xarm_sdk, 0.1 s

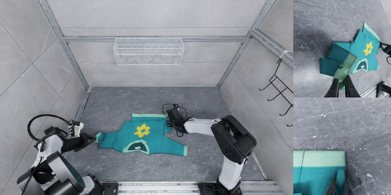R 402 -125 18, 63 -5 -78, -7 -100 1, 11. L 232 359 100, 48 -50 -72, 18 -74 64, 11. Camera -47 64 799, 64 0 -77, 0 -100 0
right.set_servo_cartesian([402.0, -124.7, 17.6, 179.1, -39.0, -3.4])
right.set_gripper_position(103)
left.set_servo_cartesian([231.5, 359.3, 100.3, 138.0, -15.7, 27.1])
left.set_gripper_position(102)

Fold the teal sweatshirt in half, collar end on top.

right.set_servo_cartesian([397.7, -129.8, 21.6, 179.8, -38.7, -3.7])
right.set_gripper_position(0)
left.set_servo_cartesian([220.9, 359.3, 82.7, 140.9, -13.1, 26.3])
left.set_gripper_position(0)
